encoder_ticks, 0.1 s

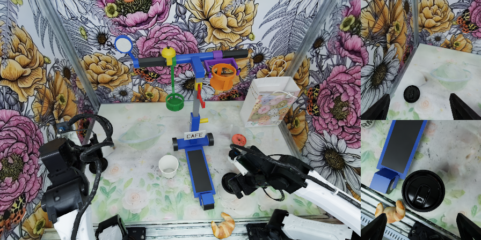R joints 47 58 61 -73 5 17, 149 -164 179, 28 18 -94, 50 -86 -1, 94. L joints 25 42 63 -46 6 3, 237 395 332, 86 28 -42, 31 -95 0, 82. Camera -109 72 860, 64 -2 -77, -3 -100 0
2587,2713,2737,1213,2108,2236,94,2332,2526,2760,1530,2115,2079,82

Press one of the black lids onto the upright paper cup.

2574,2735,2706,1257,2109,2228,94,2332,2526,2760,1530,2115,2079,82
